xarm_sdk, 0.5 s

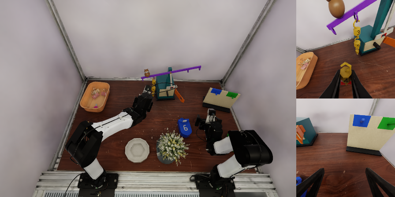R 355 -321 77, 94 -15 -29, -14 -99 7, 92. L 412 78 187, 90 -5 -44, -17 -96 -23, 24. Camera -147 63 894, 62 -1 -79, 0 -100 2
right.set_servo_cartesian([355.2, -320.6, 77.4, 166.2, -72.4, 5.2])
right.set_gripper_position(844)
left.set_servo_cartesian([411.7, 78.1, 187.0, -152.1, -60.0, -34.8])
left.set_gripper_position(217)

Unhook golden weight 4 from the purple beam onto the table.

left.set_servo_cartesian([360.4, 81.9, 158.0, -165.8, -35.6, -33.3])
left.set_gripper_position(120)
